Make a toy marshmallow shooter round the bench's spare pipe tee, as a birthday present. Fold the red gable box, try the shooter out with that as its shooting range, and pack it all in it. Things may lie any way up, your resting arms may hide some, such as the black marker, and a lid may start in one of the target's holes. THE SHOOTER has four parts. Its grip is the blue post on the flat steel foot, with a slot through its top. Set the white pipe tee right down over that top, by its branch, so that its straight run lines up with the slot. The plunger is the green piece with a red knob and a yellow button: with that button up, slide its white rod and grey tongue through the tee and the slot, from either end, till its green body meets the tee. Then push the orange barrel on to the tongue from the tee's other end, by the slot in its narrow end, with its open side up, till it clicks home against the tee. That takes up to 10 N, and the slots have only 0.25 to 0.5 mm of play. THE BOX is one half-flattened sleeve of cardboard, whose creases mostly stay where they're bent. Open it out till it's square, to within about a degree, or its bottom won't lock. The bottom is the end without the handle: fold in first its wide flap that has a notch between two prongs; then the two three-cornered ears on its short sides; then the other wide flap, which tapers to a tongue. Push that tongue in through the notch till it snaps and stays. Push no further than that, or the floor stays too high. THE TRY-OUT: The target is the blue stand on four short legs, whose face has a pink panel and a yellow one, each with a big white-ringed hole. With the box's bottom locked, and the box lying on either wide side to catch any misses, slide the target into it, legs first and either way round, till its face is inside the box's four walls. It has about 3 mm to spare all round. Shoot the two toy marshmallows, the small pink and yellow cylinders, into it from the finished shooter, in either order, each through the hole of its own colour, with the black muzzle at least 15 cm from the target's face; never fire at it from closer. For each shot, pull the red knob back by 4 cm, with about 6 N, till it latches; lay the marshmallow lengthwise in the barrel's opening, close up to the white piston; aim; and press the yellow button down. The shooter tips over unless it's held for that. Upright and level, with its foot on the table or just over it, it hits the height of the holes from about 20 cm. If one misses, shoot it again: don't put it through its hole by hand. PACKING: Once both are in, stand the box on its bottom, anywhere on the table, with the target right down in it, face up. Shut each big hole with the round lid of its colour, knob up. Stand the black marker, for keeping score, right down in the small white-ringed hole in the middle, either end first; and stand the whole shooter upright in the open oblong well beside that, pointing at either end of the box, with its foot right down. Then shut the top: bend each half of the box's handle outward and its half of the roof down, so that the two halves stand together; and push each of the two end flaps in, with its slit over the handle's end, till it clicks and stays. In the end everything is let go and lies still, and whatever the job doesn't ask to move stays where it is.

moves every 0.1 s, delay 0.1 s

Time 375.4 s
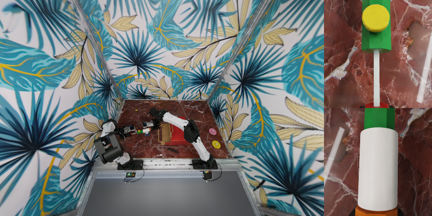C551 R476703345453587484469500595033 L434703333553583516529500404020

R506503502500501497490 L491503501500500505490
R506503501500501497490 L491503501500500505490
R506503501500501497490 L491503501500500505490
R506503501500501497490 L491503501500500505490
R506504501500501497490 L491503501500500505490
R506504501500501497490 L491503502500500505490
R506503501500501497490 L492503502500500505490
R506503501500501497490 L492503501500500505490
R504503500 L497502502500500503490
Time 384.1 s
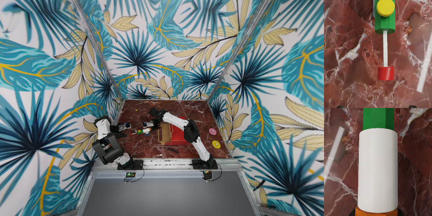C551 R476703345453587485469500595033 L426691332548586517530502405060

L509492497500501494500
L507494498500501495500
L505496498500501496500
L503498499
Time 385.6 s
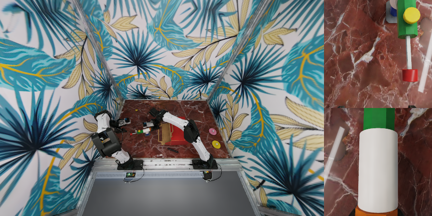C551 R476703345453587484469500595033 L424689343548586514529500404057

R500497500 L482508542497494512500
R500494500500501500490 L483509543497494512500
R500491500 L484509543498494512500
R499491499501506500490 L486510544499493512493
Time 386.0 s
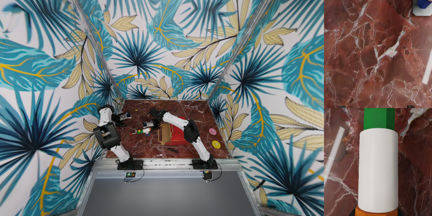C551 R476703345453587484469501595033 L421690356540591513531500405056

R499491498501509501490 L488511545499493512493
R499492497501511501490 L489510545500493511500
R496492499503512501490 L491511547501492511500
R493492502505513502490 L492512546502491511500
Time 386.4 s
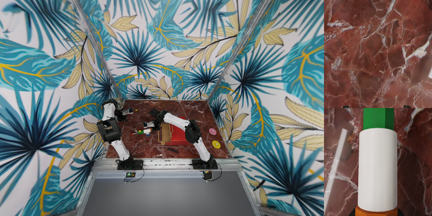C551 R479703343454587484476505597033 L419692370532594514534503406050

R492492503506514503490 L493511546502492511500
R491493504506514503490 L495512548503492511494
R491493505506514503490 L497512549504491511494
R490493506506514503490 L498512547504491510500
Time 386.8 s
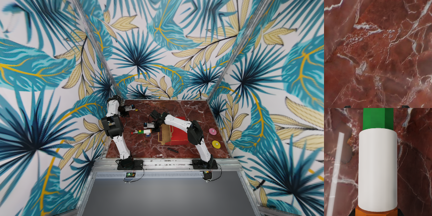C551 R479703341453588490488506599033 L419695383524596517537507407046

R491493506506515503490 L500513548504491510500
R491493506506515503490 L501513549505491509500
R491493507506514503490 L502513545505491509500
R491493509506511503490 L500510533504492507500
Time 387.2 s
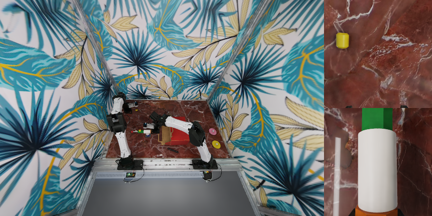C551 R479703339453588495500506600033 L421698396517596520541512410044

R492493510507510503490 L499508529504492506500
R492494510507509503490 L498506527504493506500
R493494510507509503490 L498507527504493506500
R493495511507508503490 L499508523503494505500
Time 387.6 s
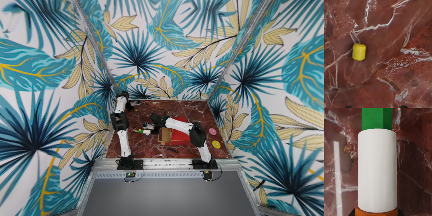C551 R478703338453588499508506600033 L423700404513596524544516412044

R493495511507507502490 L500508519503495504500
R493495511507507502490 L501507516502496504500
R494495511507506502490 L499506515502496504500
R494495511507506502490 L498506515502496504500
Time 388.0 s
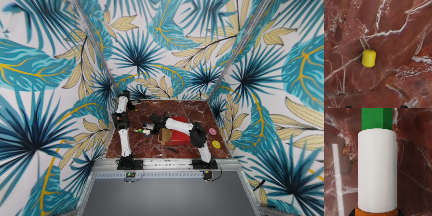C551 R478703338453588501512505599033 L424701408511596525546518413044

R494498511507505502490 L498506511502496504500
R494501511507504502490 L498506508501496504500
R494500511507503502490 L498505507501497503500
R495500511507503502490 L497505507501497503500
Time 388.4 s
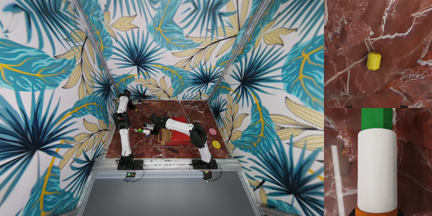C551 R478703338452588502514505599033 L424702410510596526547519414044

R495500511506503501490 L497505507502497503500
R495500511506503501490 L497505507502497503500
R495500511506503501490 L497505507502497503500
R495500511506503501490 L497505507502498503500
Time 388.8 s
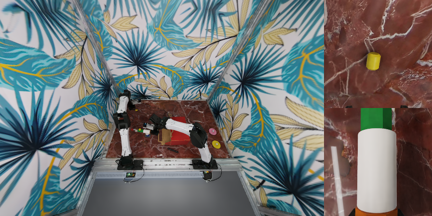C551 R478703338452587502514505599033 L424702410510596526547518414044

R495500511506503501490 L497505507502498503500
R495500511506503501490 L497505507502498503500
R495500511506503501490 L497505507502498503500
R495500509506502501490 L497505507502498503500
R496500507504501501490 L498505506501498503500
R497500505 L499504504
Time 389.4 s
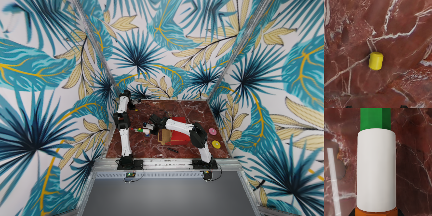C551 R477703339451587506516502599033 L424702411508596527547520414044

R498500504 L499503503
R498500503 L499503502
R498500503 L499503502
R498500503 L499502502
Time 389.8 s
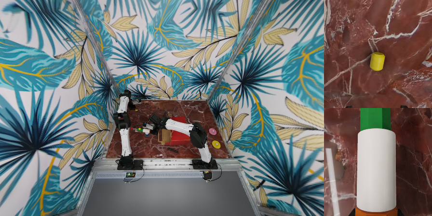C551 R477703340451587507516501599033 L424703411507596527548520415044

R498500503 L499502502
R498500503 L499502502
R498500503 L499502502
R498501503 L499502502
R498501502
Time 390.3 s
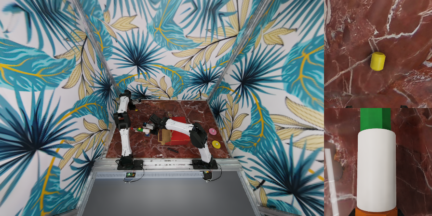C551 R477703340451587508516500599033 L424703411507596527548521415044

R498501502
R499501501 L500498502
R498501501 L500498502
R498501501 L500498502
R498501501 L500498502
L500497502
L500497502
L500497502
L500498501
L502508506501507500490
L505518510502514500490
